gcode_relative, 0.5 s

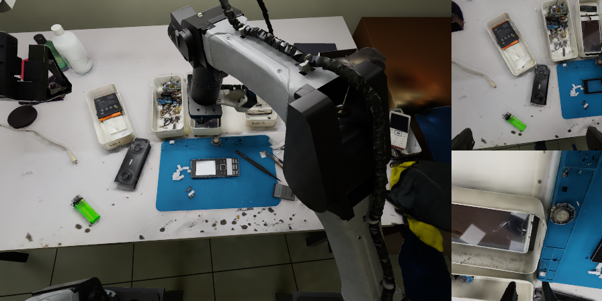R 397 71 78, 7 20 -98, -99 -14 -10, 22. L 283 272 301, 47 -1 -88, -3 -100 -1, 93. Camera 52 -3 549, 48 2 -88, 2 -100 -1

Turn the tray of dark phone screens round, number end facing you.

T1 G91 G1 X0.3 Y-0.4 Z0.1 A0.0 B0.2 C-0.1 S21.2
